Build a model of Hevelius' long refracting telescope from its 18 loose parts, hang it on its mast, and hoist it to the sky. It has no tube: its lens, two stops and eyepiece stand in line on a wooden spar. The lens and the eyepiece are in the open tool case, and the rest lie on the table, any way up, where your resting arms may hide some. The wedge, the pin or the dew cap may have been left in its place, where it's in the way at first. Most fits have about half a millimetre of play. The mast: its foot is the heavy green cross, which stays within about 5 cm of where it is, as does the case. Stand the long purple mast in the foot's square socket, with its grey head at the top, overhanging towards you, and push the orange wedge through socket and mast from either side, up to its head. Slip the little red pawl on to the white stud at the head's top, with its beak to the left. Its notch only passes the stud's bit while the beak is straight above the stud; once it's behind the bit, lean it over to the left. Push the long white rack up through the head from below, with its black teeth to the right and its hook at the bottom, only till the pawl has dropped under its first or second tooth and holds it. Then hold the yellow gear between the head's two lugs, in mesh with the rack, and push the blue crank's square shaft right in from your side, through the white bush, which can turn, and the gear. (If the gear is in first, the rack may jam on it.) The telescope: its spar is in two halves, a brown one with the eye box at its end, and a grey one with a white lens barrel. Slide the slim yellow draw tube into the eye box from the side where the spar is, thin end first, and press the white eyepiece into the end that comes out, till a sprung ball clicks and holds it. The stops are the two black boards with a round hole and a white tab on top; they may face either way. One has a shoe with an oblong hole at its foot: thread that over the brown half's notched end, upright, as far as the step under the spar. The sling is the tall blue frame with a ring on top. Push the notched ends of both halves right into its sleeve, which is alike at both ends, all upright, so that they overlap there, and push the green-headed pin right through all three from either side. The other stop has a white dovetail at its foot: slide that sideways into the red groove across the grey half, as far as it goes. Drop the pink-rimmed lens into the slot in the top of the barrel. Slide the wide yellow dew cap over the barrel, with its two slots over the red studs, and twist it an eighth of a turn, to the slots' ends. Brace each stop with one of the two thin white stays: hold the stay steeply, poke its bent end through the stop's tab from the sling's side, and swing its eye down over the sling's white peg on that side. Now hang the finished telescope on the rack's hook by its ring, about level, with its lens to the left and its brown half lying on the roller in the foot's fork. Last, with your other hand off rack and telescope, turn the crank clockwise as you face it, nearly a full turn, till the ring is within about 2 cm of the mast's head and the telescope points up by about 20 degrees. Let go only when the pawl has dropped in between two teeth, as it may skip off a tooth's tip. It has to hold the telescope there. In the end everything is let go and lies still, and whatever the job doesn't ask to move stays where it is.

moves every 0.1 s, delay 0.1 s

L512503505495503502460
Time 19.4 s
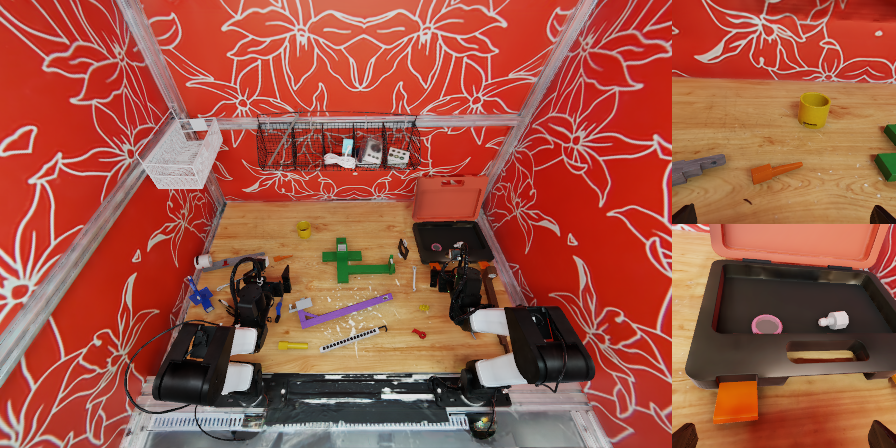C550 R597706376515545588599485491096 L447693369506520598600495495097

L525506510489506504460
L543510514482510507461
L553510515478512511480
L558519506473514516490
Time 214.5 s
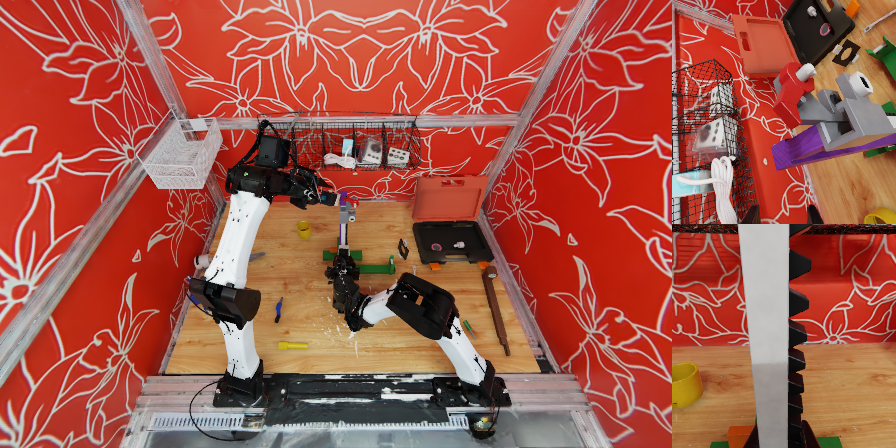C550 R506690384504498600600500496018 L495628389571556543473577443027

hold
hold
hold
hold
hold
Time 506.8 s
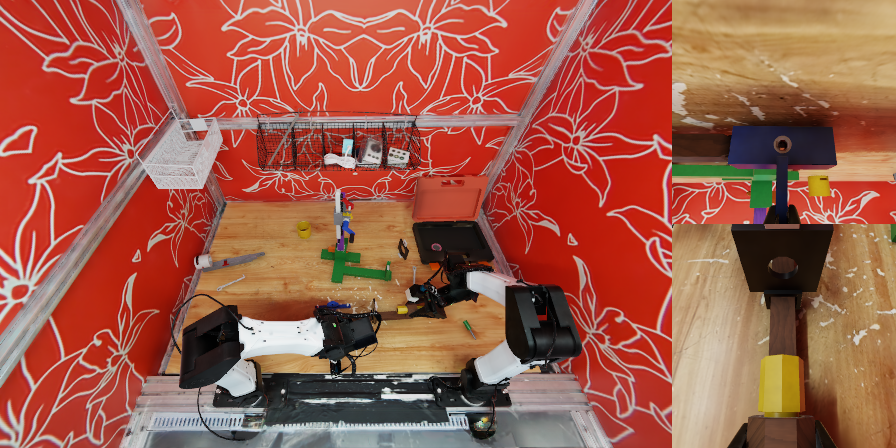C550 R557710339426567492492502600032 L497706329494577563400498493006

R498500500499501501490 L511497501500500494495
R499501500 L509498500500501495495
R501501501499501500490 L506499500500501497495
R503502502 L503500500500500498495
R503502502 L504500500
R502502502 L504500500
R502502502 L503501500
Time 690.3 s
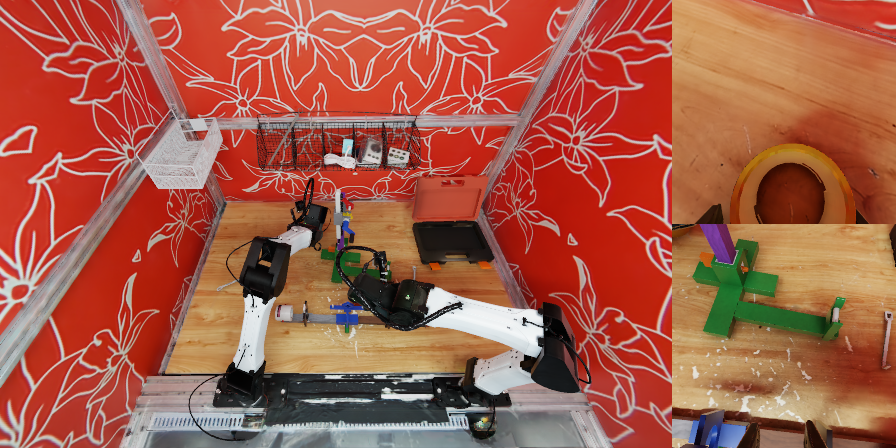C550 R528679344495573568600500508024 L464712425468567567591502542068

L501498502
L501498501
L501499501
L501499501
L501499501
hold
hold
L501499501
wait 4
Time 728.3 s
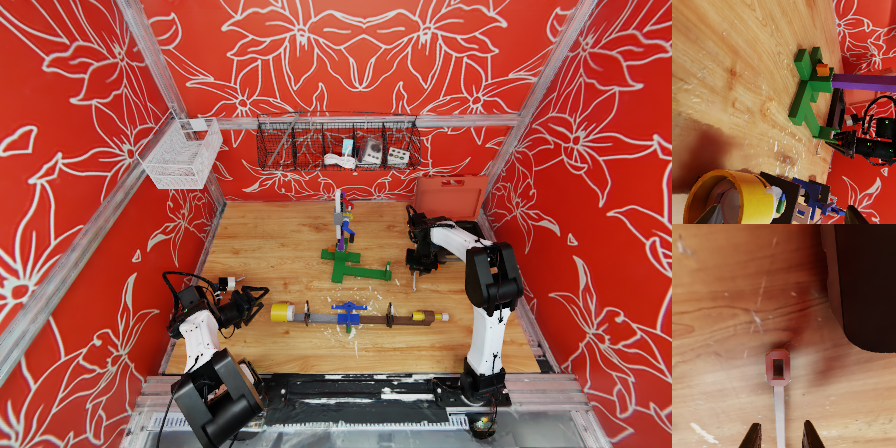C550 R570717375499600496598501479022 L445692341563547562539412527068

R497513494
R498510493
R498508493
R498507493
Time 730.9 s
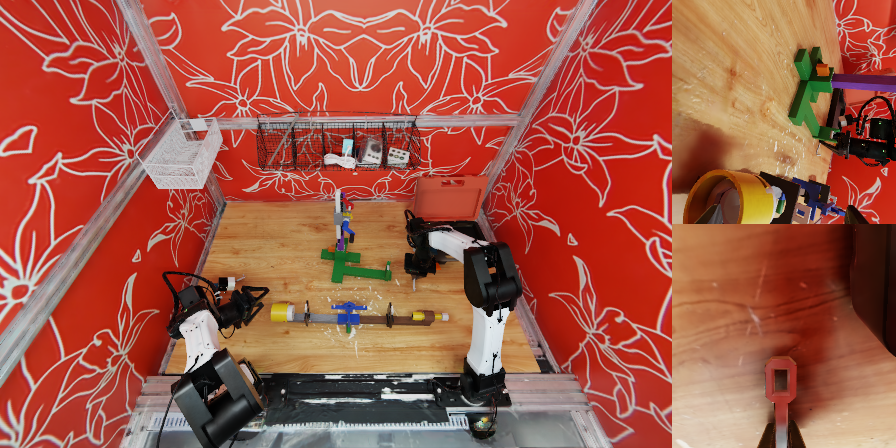C550 R569720374498600495598501480006 L445692341563547562539412527068

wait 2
R497487500501498502496 L510493497497504505500
R493475500502496504496 L520486493494509511500
R480460499507489511496 L536479487492513521500
R468446499512483517496 L542476484491513530500
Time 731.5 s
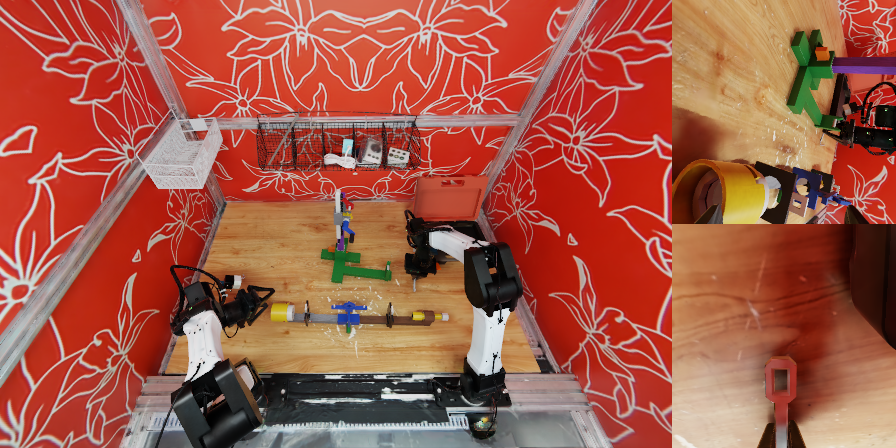C550 R569718373497600495599502483006 L454689339566552553549416522068

R457442499518476523496 L547481481494509534500
R451448495520472526496 L544488482497502536500
R450459491520469526496 L539494488505494534500
R449464493522468527496 L537494497514488531500
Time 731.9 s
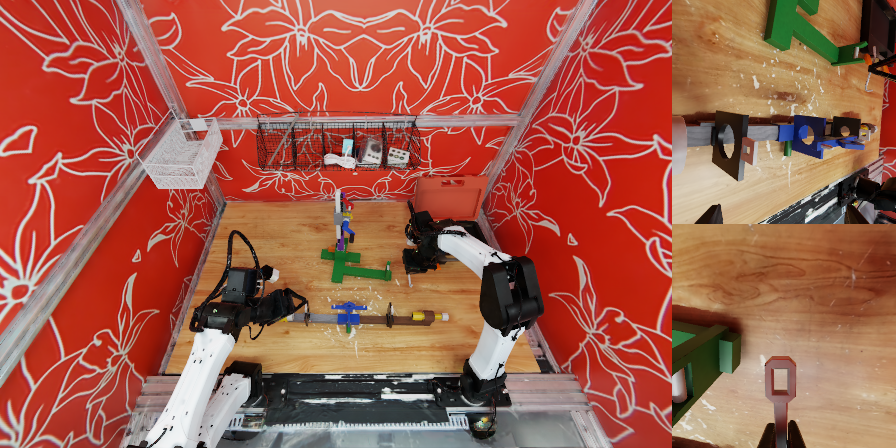C550 R558703369476597507597524508006 L478683326559574532578437502068

R450464493525467527496 L536491507525481522500
R450461493528467528496 L540487516533478513500
R452460492530467527496 L546486520537476501500
R453460490532467527496 L552486519539477492500
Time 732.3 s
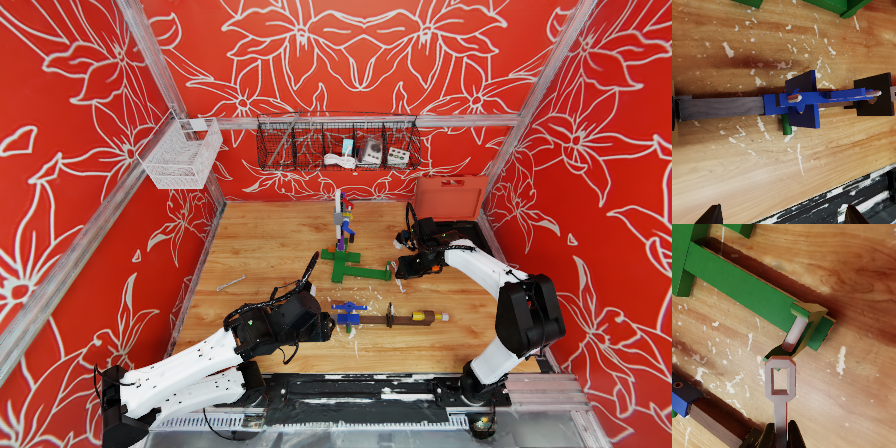C550 R546698362451586513582540541006 L495686318543578545590458486068

R456462487533467527496 L555489516538478481500
R459464483534467527496 L558490512535481474500
R462465480535467527496 L560491508530483465500
R464465477537467527496 L564486505526485457500
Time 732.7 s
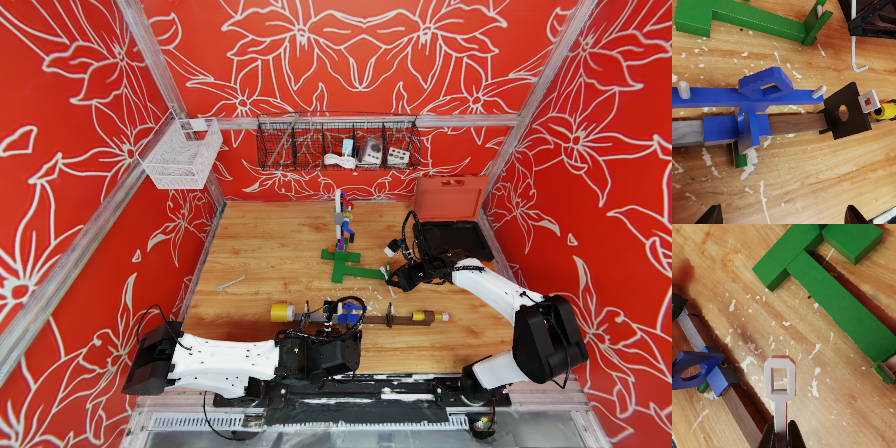C550 R538694353430570514556541572006 L513695316546558567587457478068

R467468474538468527496 L560486503519487454500
R470470472539469526496 L556484501514489453500
R475474471536471525496 L546484500509491457500
R479478470533472523496 L537487500506492461500
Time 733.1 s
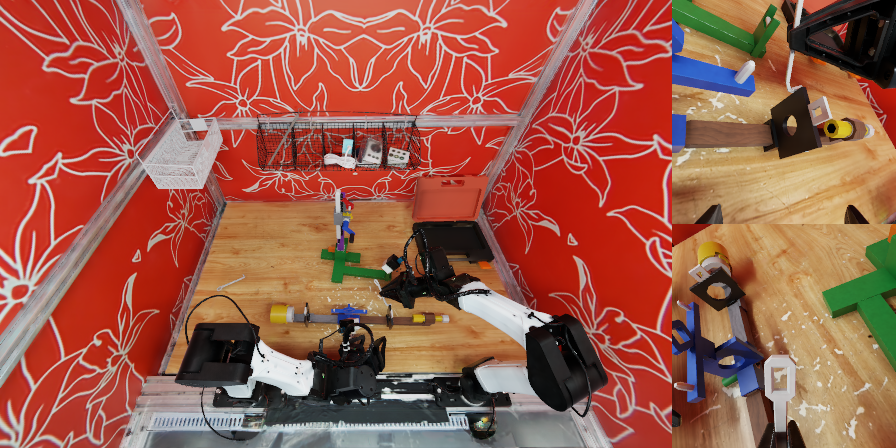C550 R532693343415551511527525593006 L530701314557533575572436473068

R490480477528477520496 L521482503504492470500
R499479484526481518496 L509475506503492478500
R499477493521487514496 L502471507503492484500
R498478498516491511496 L499479507503493490500
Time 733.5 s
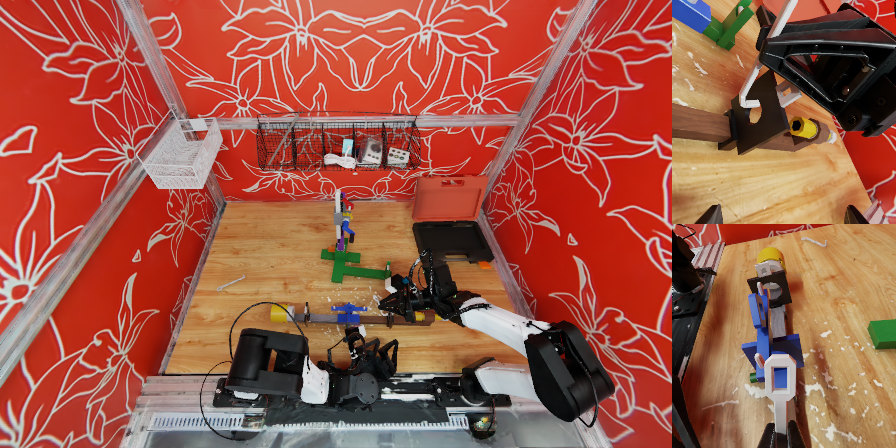C550 R531694335408539503508511599006 L536700313561520576558423473068

R496479501512494508496 L498486506502494494500
R496481502509496507496 L498489506502494496500
R497483503507497506496 L498492505502495497500
R497484503506497505496 L499494503501496498500
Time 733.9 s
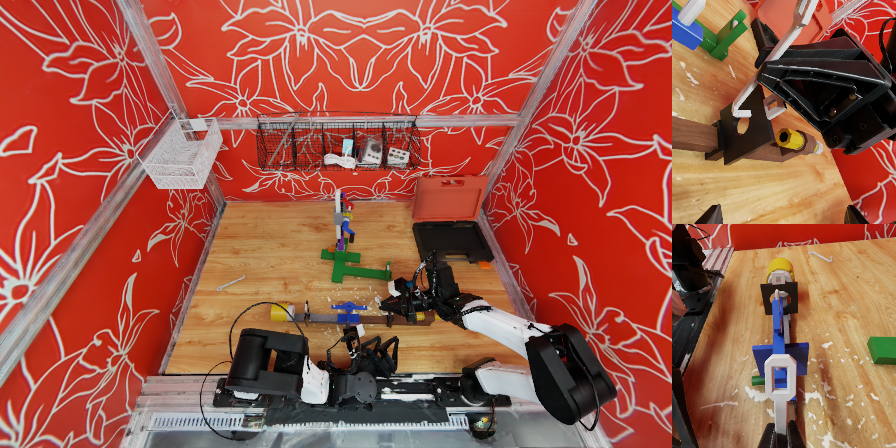C550 R531692335406535502504505600006 L536697314559516579556421474068

R498487503504497504496 L500497502
R498489503503498503496
R498491504503499502496 L500502500
R498493504 L500503499
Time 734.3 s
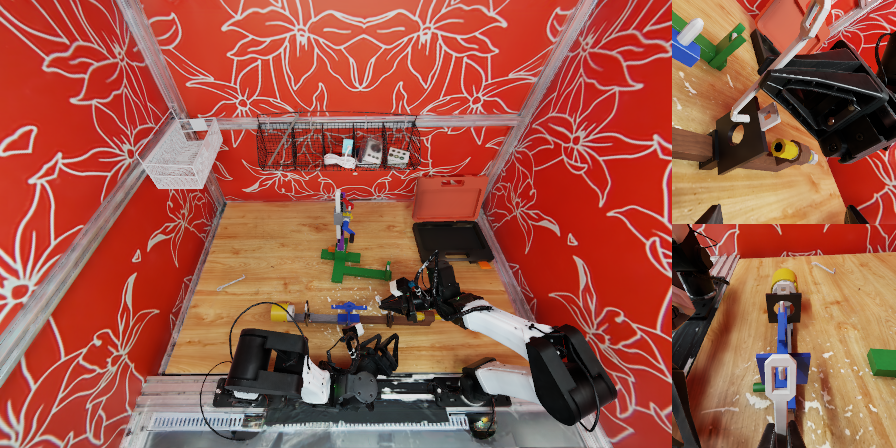C550 R530689335405532501502502600006 L536696315558514581555420475068

R499496502 L500503499
L500503499
L500503500
L500503500
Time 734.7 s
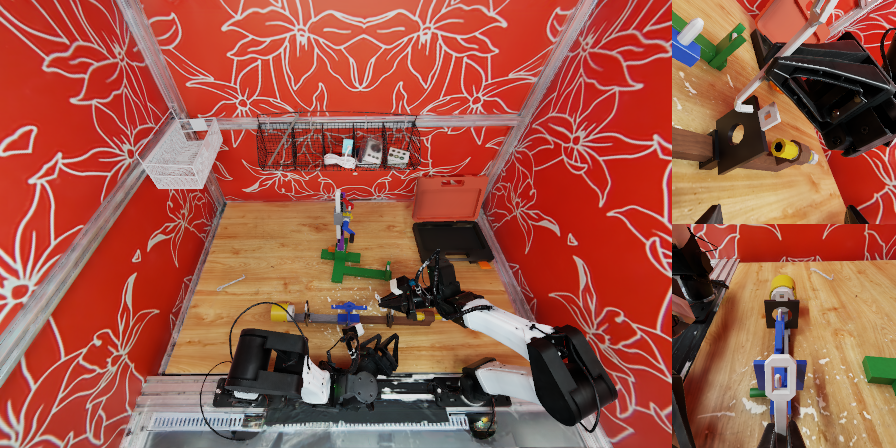C550 R530688335405531501502501600006 L536696315558515580555420475068

L500502500
L500502500
hold
hold
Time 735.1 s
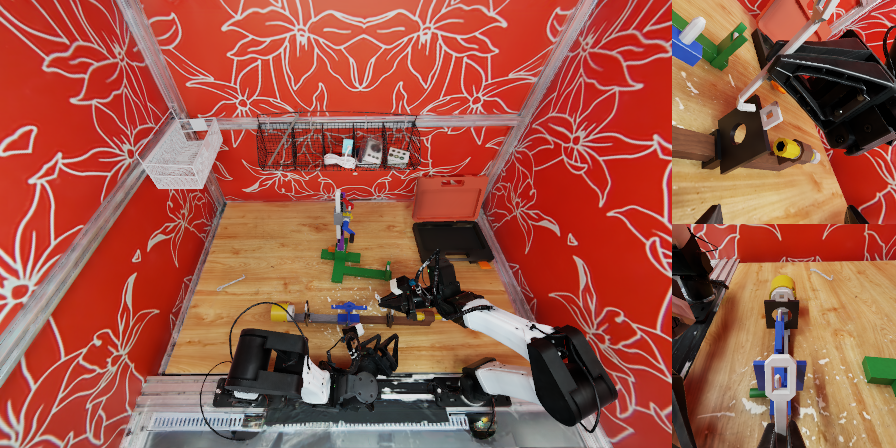C550 R530688335405531501502501600006 L536696315557515580556421475068

hold
R501501499
R501501497499499499496
R503500497
R505500498
R506500497499498499496
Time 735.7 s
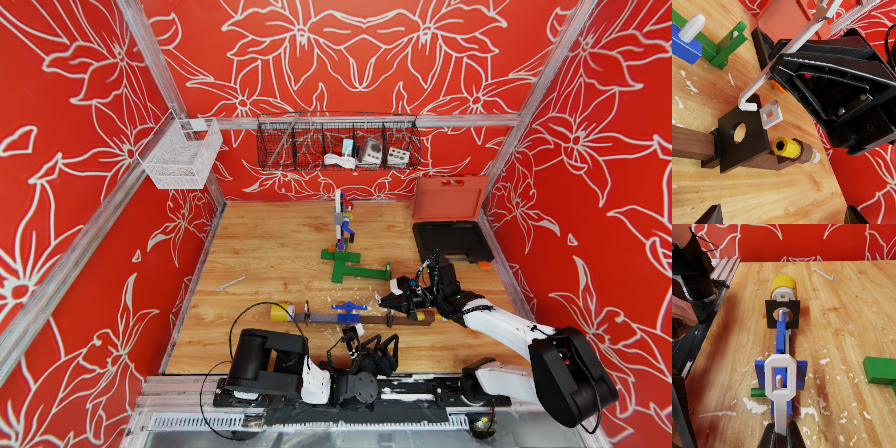C550 R531687335405532501501500600006 L536696314558515580555421475068

R506501497
R504501495
R503502495
R502501496
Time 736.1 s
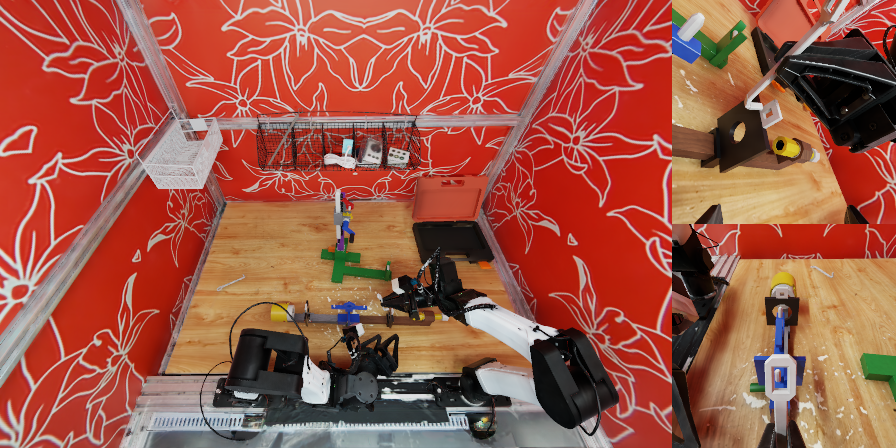C550 R532688335406533501501500600006 L536696314558515580555421475068

R501500497
R501500497
R501500497
R501500498
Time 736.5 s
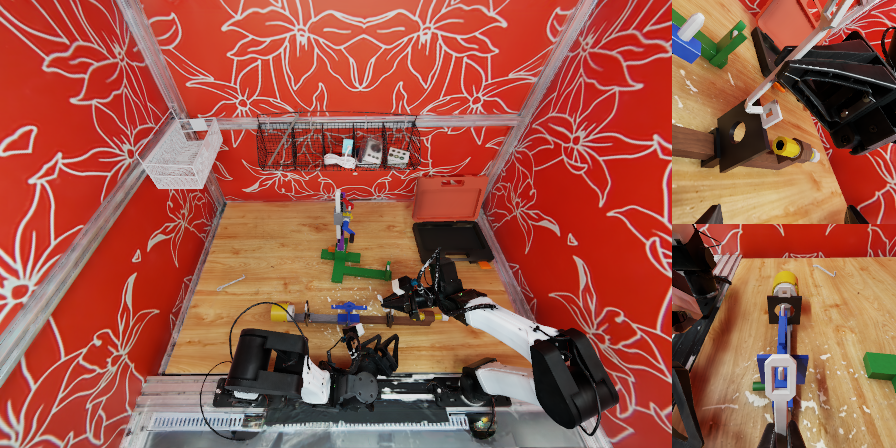C550 R532688335406533500500501600006 L536696314558515580555421475068

hold
hold
hold
hold
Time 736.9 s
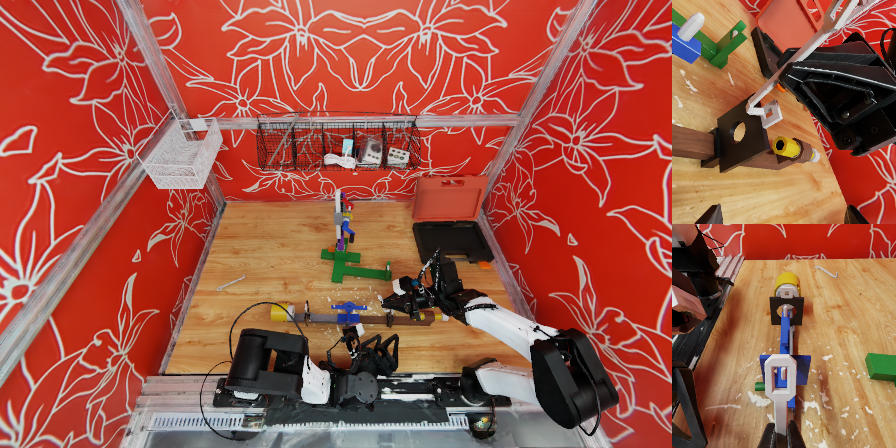C550 R532687334405532499499501600006 L536696314558515580555421475068

hold
R500501499
R500501498500498500496
R502500498
R503500499
R505500500
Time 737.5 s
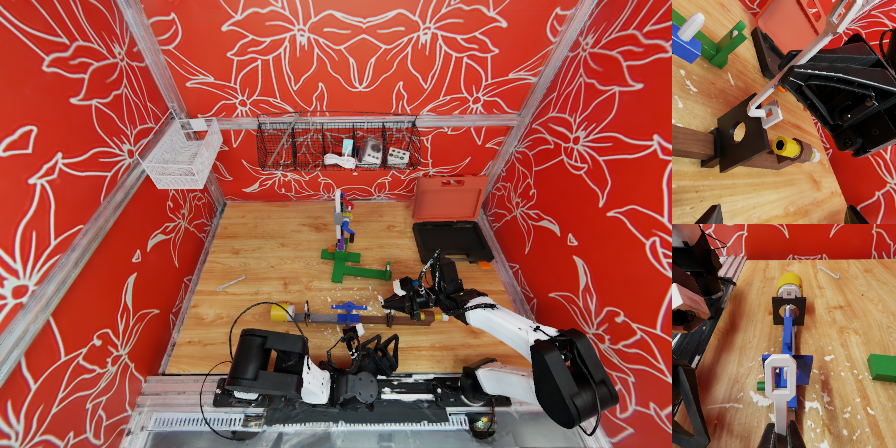C550 R533687334405532498498501600006 L536696314558515580555421475068

R505500500
R505500499
R504500499
R503500498
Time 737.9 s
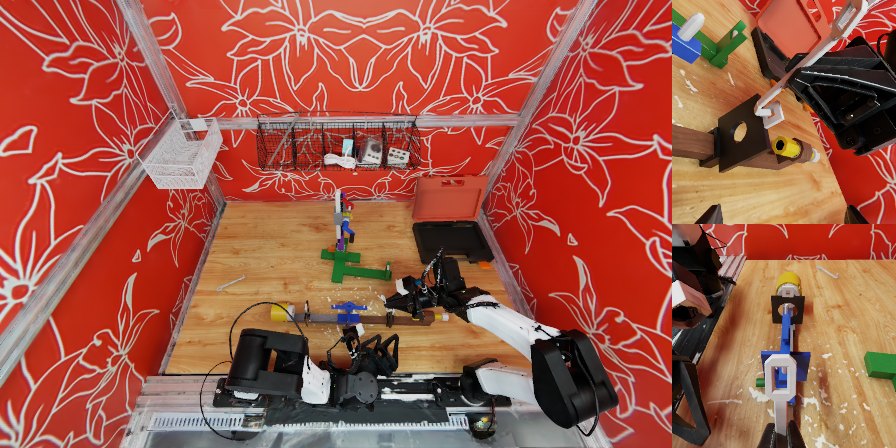C550 R534687334405532498498501600006 L536696314558515580555421475068

hold
hold
hold
hold
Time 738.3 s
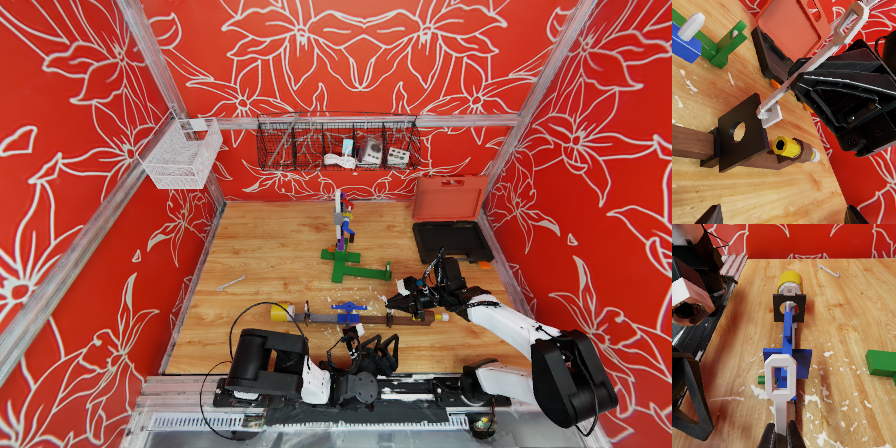C550 R535687334405532498498501600006 L536696314558515580555421475068

hold
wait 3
R501500500
R502499499
R504499500
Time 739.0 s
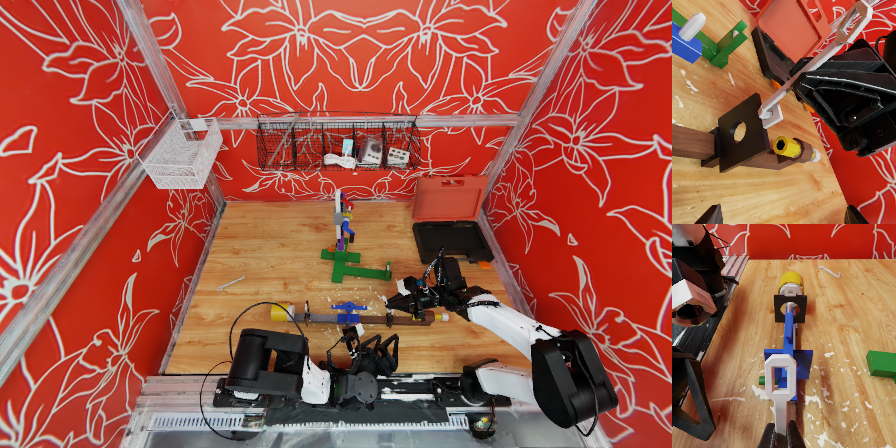C550 R535687334405532497498501600006 L536696314558515580556421475068

R505499501500501499496
R502500500501501495496
R498501498500501490496
R496503498501501486496
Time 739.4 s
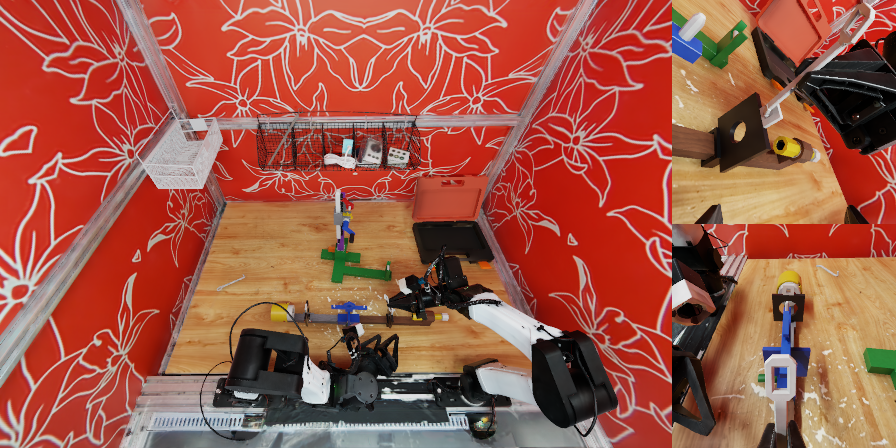C550 R536686335406534498499502600006 L536696314558515580556421475068

R496506498501502483496
R497510499500502480496
R497511500500502478496
R497512500500502476496
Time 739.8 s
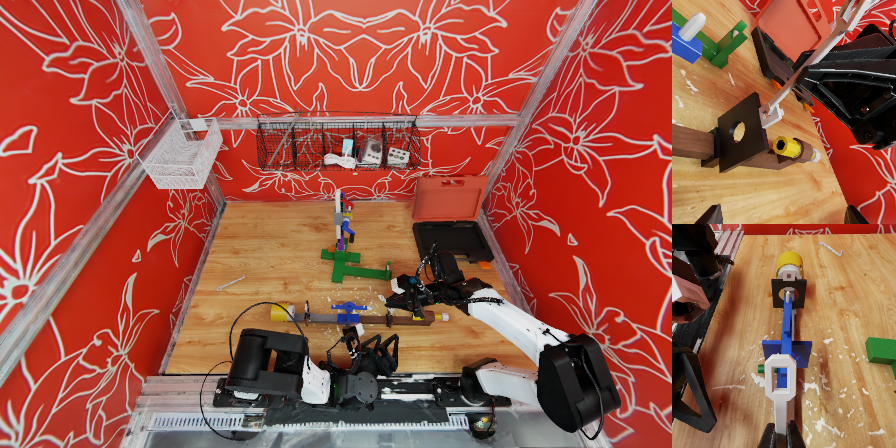C550 R534686334413549499499501600006 L536696314558515580556421475068

R497512500500502476496
R499511501500502482496
R502509502499502488496
R503508502499503493496
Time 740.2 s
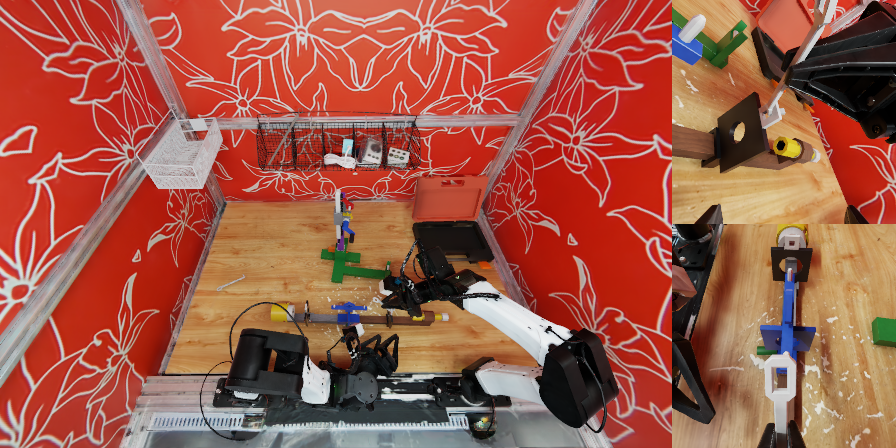C550 R533688334422563499498500600006 L536696314558515580556421475068

R502507501499502495496
R502506500499502496496
R501506500499501497496
R501505500
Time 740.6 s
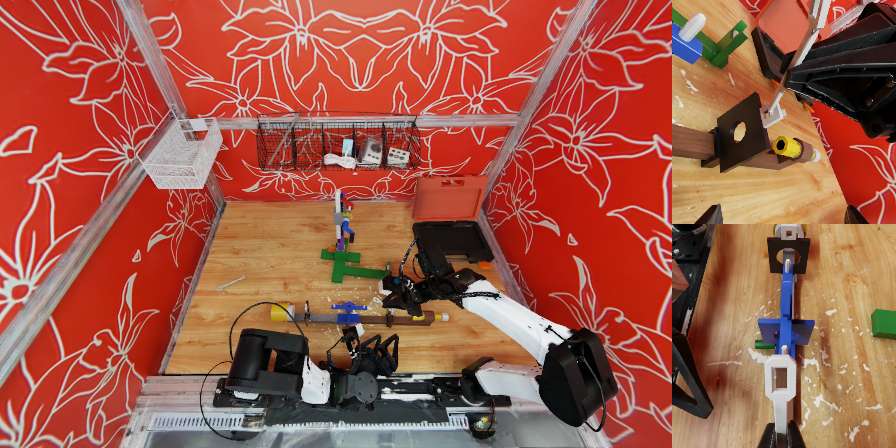C550 R533688334424565499499500600006 L536696314558515580556421475068

R500504500
R500502500
hold
hold
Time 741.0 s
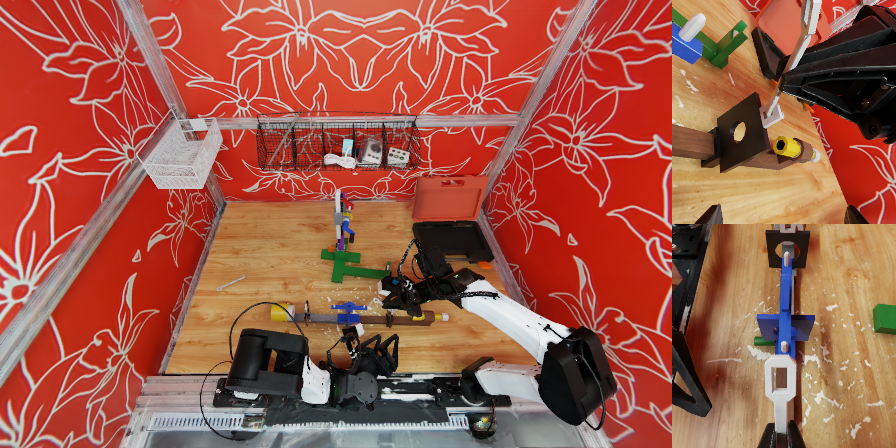C550 R533689334425566499500501600006 L536696314558515580556421475068

hold
R498501500500500495496
R497502500500500490496
R496503501500500486496
R499505501499501484496
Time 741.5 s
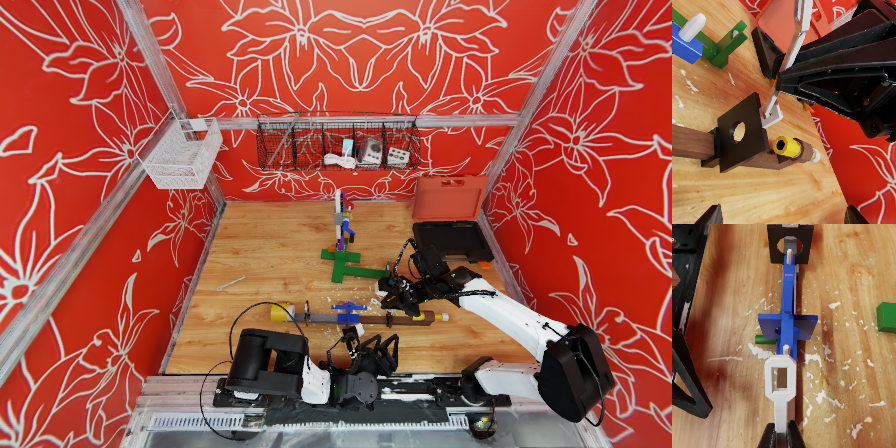C550 R531689334430571498498501600006 L536696314558515580556421475068

R501508501499502482496
R502509500499502482496
R503509501499502482496
R504509501499502482496
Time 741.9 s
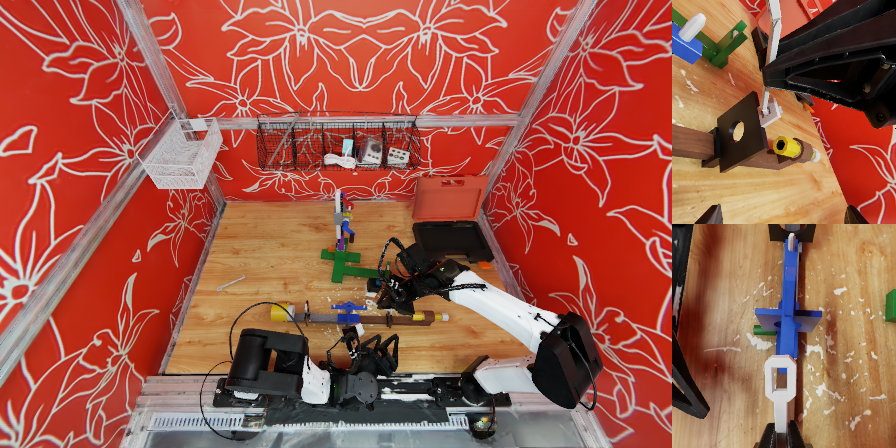C550 R530691334442582498498501600006 L536696314558515580556421475068

R504509501499502483496
R504508500500502484496
R505508500500502485496
R505508501500502485496
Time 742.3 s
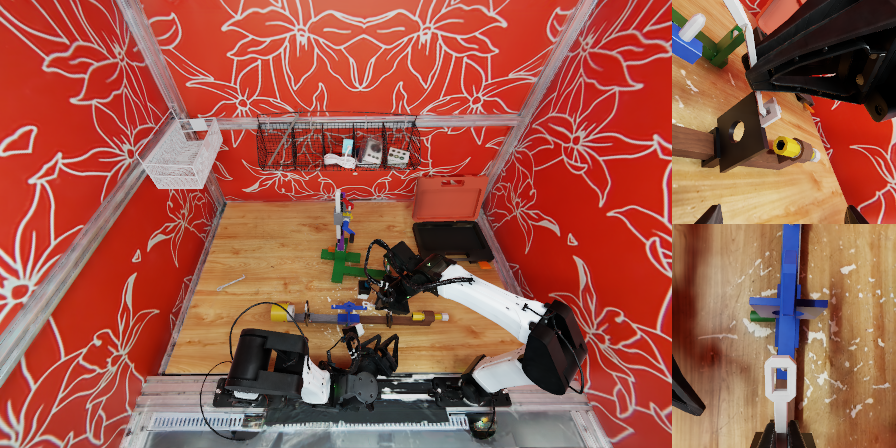C550 R529693334456590498498502600006 L536696314558515580556421475068

R506506501500502489496
R506504501500502493496
R506502500500502496496
R504501500
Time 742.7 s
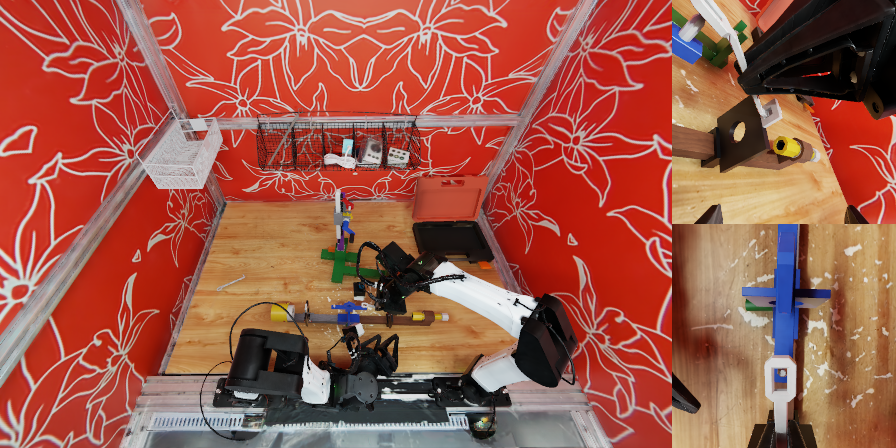C550 R529694334463593498500502600006 L536696314558515580556421475068

R504501500
R503501499
R502501499
hold
